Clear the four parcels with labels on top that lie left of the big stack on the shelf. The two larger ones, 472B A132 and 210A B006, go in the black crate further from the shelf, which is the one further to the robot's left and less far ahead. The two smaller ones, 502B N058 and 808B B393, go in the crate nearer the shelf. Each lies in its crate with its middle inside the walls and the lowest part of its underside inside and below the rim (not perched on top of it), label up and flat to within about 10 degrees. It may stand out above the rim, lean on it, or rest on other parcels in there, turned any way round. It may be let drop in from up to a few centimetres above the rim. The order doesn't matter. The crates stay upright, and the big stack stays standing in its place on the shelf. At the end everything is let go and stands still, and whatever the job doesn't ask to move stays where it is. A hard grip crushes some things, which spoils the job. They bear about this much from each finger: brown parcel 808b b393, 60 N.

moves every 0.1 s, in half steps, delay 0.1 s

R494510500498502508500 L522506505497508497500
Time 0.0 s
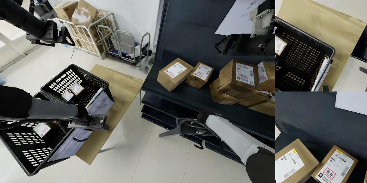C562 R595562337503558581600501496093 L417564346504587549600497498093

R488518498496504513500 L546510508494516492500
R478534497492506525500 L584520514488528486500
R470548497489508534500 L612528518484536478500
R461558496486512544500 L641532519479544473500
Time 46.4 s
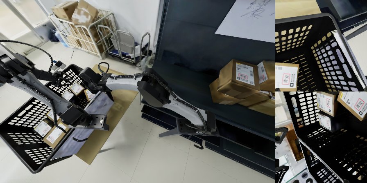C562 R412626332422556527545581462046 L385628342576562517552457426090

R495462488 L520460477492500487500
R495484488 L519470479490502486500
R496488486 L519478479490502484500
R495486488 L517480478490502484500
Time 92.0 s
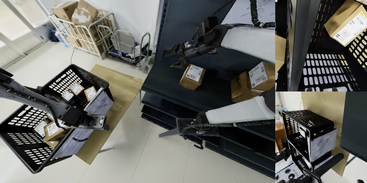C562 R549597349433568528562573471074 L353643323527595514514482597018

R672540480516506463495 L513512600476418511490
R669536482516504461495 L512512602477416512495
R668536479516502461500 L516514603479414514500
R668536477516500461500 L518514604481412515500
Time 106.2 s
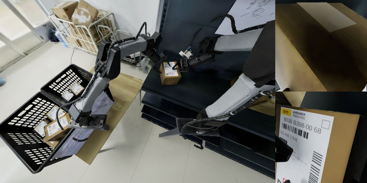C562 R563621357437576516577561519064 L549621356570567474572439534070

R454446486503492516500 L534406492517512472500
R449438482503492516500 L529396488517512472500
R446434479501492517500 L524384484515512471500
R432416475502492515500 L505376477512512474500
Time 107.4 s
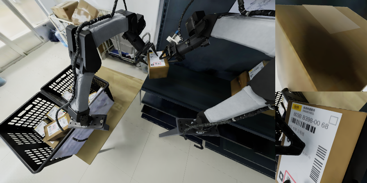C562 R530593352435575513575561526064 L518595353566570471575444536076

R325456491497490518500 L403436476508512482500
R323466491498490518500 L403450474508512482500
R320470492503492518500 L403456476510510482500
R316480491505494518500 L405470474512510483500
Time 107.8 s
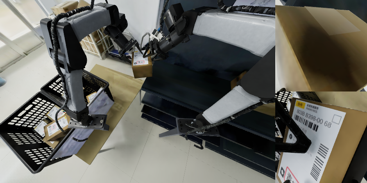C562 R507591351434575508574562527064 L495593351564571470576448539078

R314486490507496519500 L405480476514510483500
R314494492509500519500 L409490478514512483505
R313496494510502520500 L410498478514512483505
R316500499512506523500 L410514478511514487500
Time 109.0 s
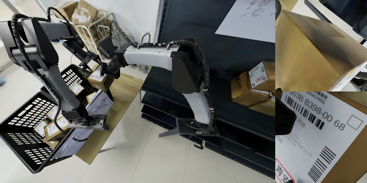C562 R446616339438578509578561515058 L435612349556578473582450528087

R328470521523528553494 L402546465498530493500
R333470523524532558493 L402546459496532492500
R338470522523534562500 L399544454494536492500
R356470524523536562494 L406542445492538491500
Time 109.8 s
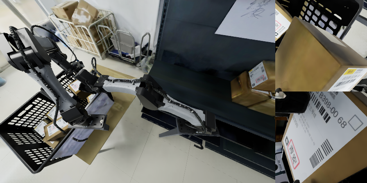C562 R405633329421556525559580505043 L396631345546583469588452501087

R477414554518526535500 L506488447479520487500
R514446548514522517500 L491492470485514495500
R539490542510520503500 L466500489492512504500
R542478538510518503500 L464498493492510504500
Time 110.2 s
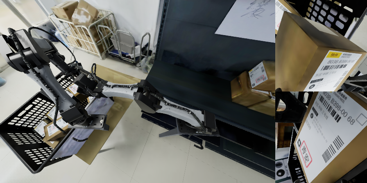C562 R405638328422556529559581503043 L392632344542585468589454495087

R528440538511516512500 L470496489489508501500
R510390541514516521500 L486474479490506499500
R504362541516514524500 L495454475494506500500
R502354540514514521500 L502444473496506501500
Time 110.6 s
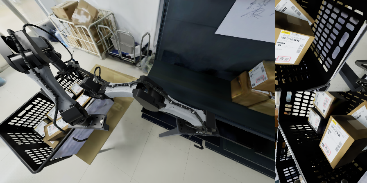C562 R410638327424558529562579502043 L386631346539587470590457493087

R504366539513514519500 L501432475501506504500
R507402538512514514500 L502438480501506504500
R510434537510514509500 L505452478
R511454537508514507500 L505470477494504498500
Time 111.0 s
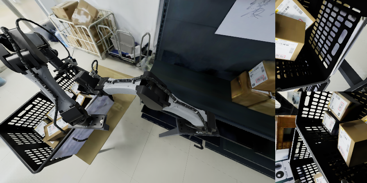C562 R408626328421553530557582504043 L386625346536590474592461491087

R512458535508514507500 L507482477492504498500
R510454537510514507500 L507482477492504498500
R510454537510514509500 L507482477492504498500
R506454533508512509500 L508482480492504498500
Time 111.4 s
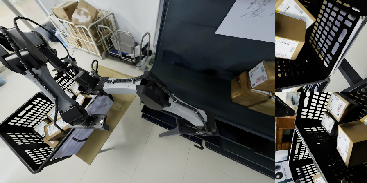C562 R410627329422554533558581503043 L385624346536589473592461491087

R503458524508508509500 L508484482493504496500
R498468514506504508500 L510488482493502496500
R497484503 L510490482491502495500
R497502497 L512492483491500495500
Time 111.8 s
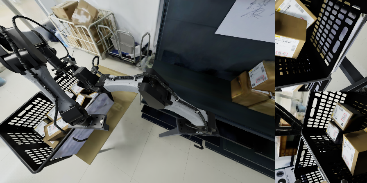C562 R410620333421549538554584504043 L385624346534590473592462489087

R500512494 L512492483491500495500
R500512494 L512492483492500493500
R501512496 L511492485491500495500
R499508497 L511490485493500496500
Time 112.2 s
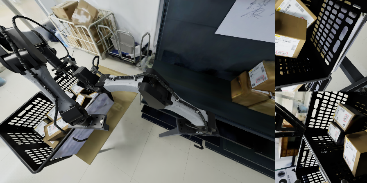C562 R410620333422549538554584504043 L385624345534590473592462489087

R499508497 L511492485493500496500
R499506497 L511492485493500496500
R501506498 L511492487493500496500
R500506500 L510492488493500496500
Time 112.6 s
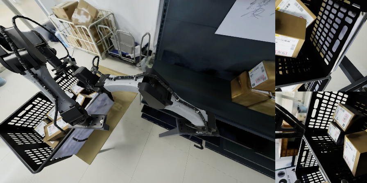C562 R410620333421549538554584504043 L385623345534590472592461489087

R501506498 L510492488493500496500
R499506497 L510492488493500496500
R499506497 L510492488493500496500
R499506497 L508492488493500496500
R501506498 L508492488493498496500
R500506500 L508492488493498496500
R512502495499500497500 L499512483494502494500
R524496491497500495500 L488530479494506492500
R557484478498502493513 L465566464499514491500
R579452468499502497513 L444602451503522490500
R600416462501502504522 L424634443511530493500
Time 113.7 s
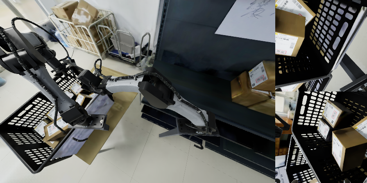C562 R420628330427559535563577501055 L384626339538587468589456488087

R602390461504502514515 L403654455526536498500
R606394458505502518525 L392666470538538506500
R611412455505502518518 L383670480544540512500
R611432453505502516515 L387678486547542517500
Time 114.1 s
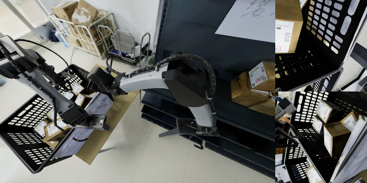C562 R440615323426558536562578501086 L376641324544582465581446476087

R614440452505502516506 L389684486548544519500
R581448463505502518500 L409682503541536521500
R551452472505502516500 L423678520535526523500
R514464488505502516500 L435662534530518526500
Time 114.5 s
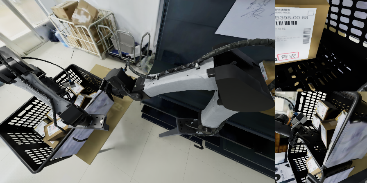C562 R457609316424554536559581503092 L368660317543585468575447460087

R502480492503502509500 L444644537526512525500
R499488496502502507500 L449608536524508524500
R499488496503502505500 L451580537522504524500
R499490496501502504500 L451562537520504523500
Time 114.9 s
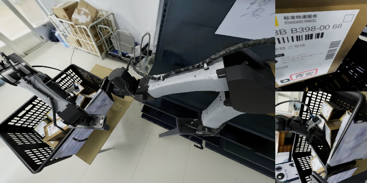C562 R457608316423552536557582503092 L367672318541586469574449455087

R501490496 L455556536520504523500
R501490496 L456554534518504522500
R503492499 L459554531519502521500
R502492501 L461550530517502520500
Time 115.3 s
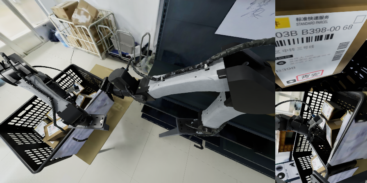C562 R457607315422551537556583504092 L366673318539587470574451454087

R499494502 L462542528515502519500
R499498502 L464530528515500519500
R500502500 L467522525514500517500
L473516521510500514500
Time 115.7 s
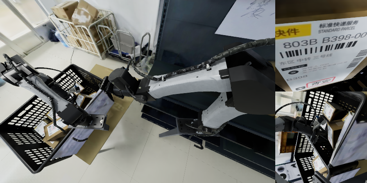C562 R457607315422550537555583503092 L364677320535590473576456452087

L481510515508500509500
L488506511505500506500
L494504506
L497502503
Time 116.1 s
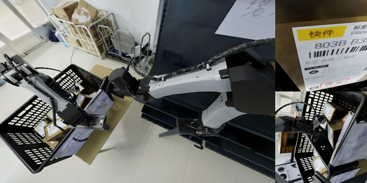C562 R457607315422550537555583503092 L362679322532592476577460450087

hold
hold
hold
L505512497
L508526494
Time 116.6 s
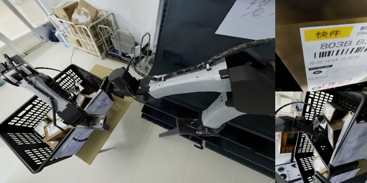C562 R457607315422550537555583503092 L361679322531592476577461450087

L523524488
L536516484
L544502495
L539490514
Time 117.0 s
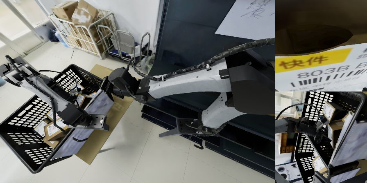C562 R457607315422550537555583503092 L367683318534590473576457451087

L536480539506498506500
L539472548506496506500
L541466551509494505500
L543466551510492503500
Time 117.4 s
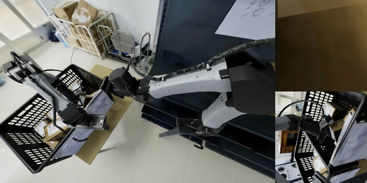C562 R457607315422550537555583503092 L373683322531590471575458449087

L547466550510490501500
L551466550508490500500
L554468548509490499500
L557468547509490499500
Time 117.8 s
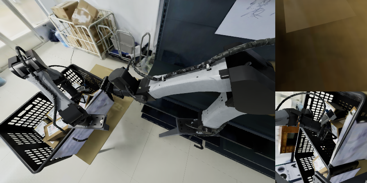C562 R457607315422550537555583503092 L379680326530591471575459448087

L554472540509488499500
L557476533508488496500
L557478526508490496500
L555478524506490495500
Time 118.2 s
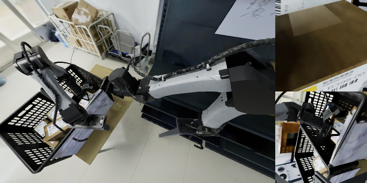C562 R457607315422550537555583503092 L388679331530591472576460449087

L554478523507492498500
L551476524507492498500
L526472529506492500500
L504468533506492500500
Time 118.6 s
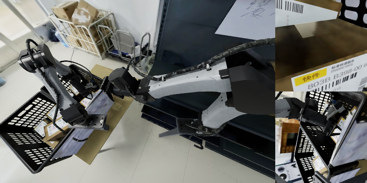C562 R457607315422550537555583503092 L395678332530591472575459448087

L490448531506492500500
L490428524506492500500
L493394517504492499500
L493370515503492499500
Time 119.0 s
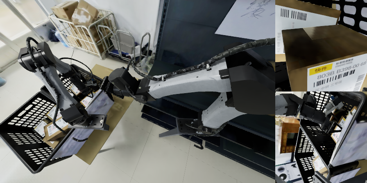C562 R457607315422550537555583503092 L394672336530592474576461448087

L497350510503492497505
L501342504501492496505
L508358494499494496500
L512380487495494494500
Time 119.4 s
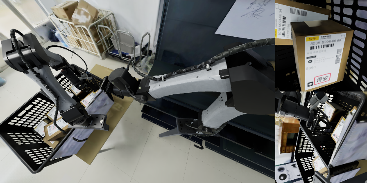C562 R457607315422550537555583503092 L392655339528593477576463447091

L514422483495494494500
L513452485495494494500
L511470491497494495500
L507474498501494496500
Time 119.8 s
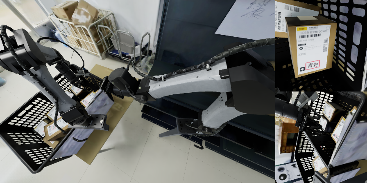C562 R457607315422550537555583503092 L393645337530592474576460448091

L504476501503494499500
L503476503504494499500
L501478504504494499500
L501482504504496499500
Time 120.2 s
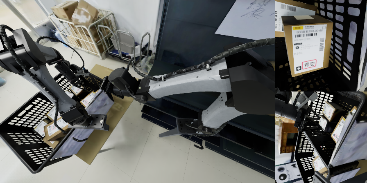C562 R457607315422550537555583503092 L394643337531592475576460449091

L499492502
hold
hold
hold
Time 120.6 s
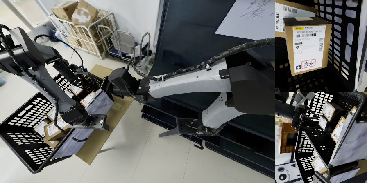C562 R457607315422550537555583503092 L394642337532592476577460450091

hold
hold
hold
hold
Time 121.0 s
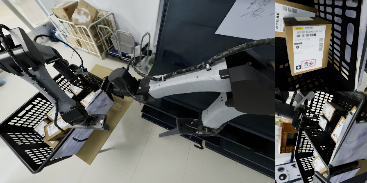C562 R457607315422550537555583503092 L394642337532592476577460450091

hold
hold
hold
hold
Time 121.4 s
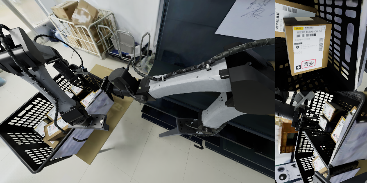C562 R457607315422550537555583503092 L394642337532592476577460450091

hold
hold
hold
hold
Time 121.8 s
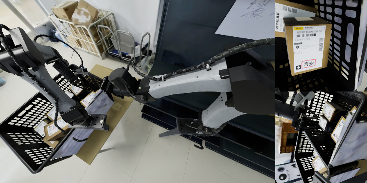C562 R457607315422550537555583503092 L394642337532592476577460450091

done
